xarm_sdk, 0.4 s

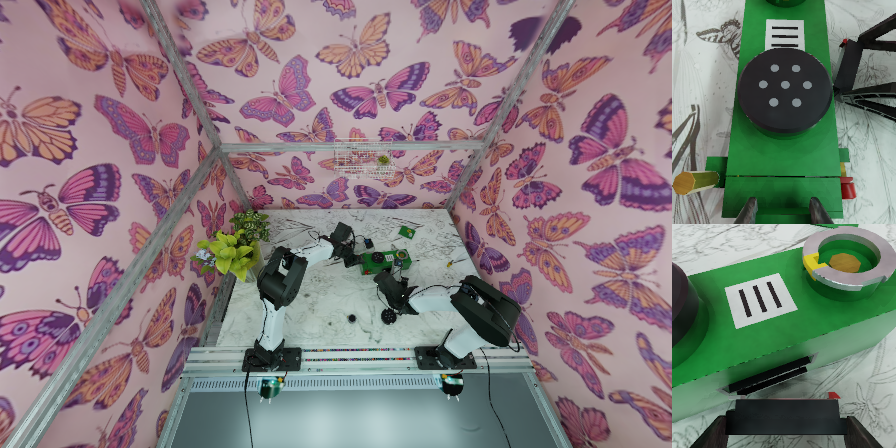R 300 -164 43, 79 -18 -59, -22 -97 -1, 68. L 361 -37 84, 10 -70 -71, -99 -14 0, 29. Camera -114 77 889, 65 0 -76, -1 -100 0
right.set_servo_cartesian([300.4, -164.3, 42.6, -179.1, -54.0, -13.8])
right.set_gripper_position(626)
left.set_servo_cartesian([360.8, -36.9, 83.8, -180.0, -44.7, -82.1])
left.set_gripper_position(271)

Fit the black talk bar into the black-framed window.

right.set_servo_cartesian([305.3, -161.2, 41.1, -180.0, -49.9, -12.6])
right.set_gripper_position(254)
left.set_gripper_position(0)
